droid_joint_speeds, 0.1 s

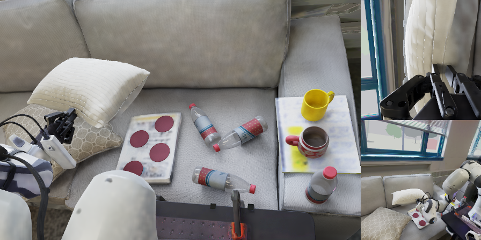R joints 84 50 -19 -114 -90 118 71, 440 430 367, 96 -18 -22, -22 2 -98, 15. Camera 0 -212 1069, 48 30 -82, 15 -95 -26

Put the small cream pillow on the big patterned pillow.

[0.05, 0.12, 0.00, 0.20, -0.27, 0.11, -0.02, 1.00]
